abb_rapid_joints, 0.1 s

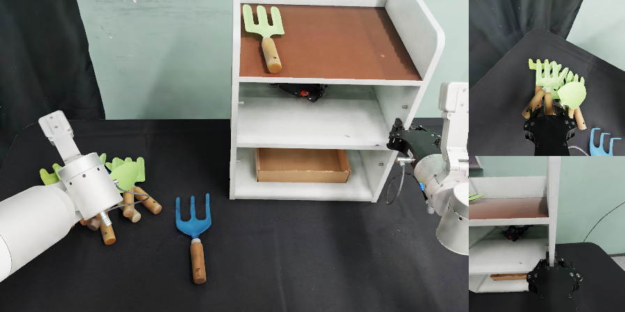R joints 11 13 -27 -111 24 33 -38, 553 -149 216, 98 -5 -21, -5 -100 0, 11. L joints -69 66 92 -89 -123 5 48, 523 443 56, 56 28 -78, 55 -83 9, 21. Camera 0 197 719, 69 -5 -72, -4 -100 3
T_ROB_R: MoveAbsJ [11.2,12.9,-26.9,-111.2,23.6,32.9,-37.6], vmax, fine, tool0;
T_ROB_R: g_MoveTo 11.1;
T_ROB_L: MoveAbsJ [-68.5,65.7,92.1,-88.7,-123.0,4.7,48.1], vmax, fine, tool0;
T_ROB_L: g_MoveTo 20.7;

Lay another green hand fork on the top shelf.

T_ROB_R: g_MoveTo 0.0;
T_ROB_L: MoveAbsJ [-71.0,67.6,91.0,-91.5,-124.2,7.0,50.8], vmax, fine, tool0;
T_ROB_L: g_MoveTo 0.0;
